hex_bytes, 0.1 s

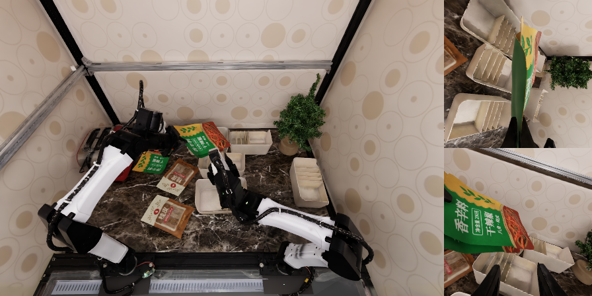R -6 587 428, -16 12 98, 94 -28 19, 41. L -148 570 492, 53 66 54, 61 -73 30, 3. Camera 889, 0 78 63, 100 0 0

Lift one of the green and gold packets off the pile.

7BC8148628007A981F9368797BC7DD7E084A7AAFFF
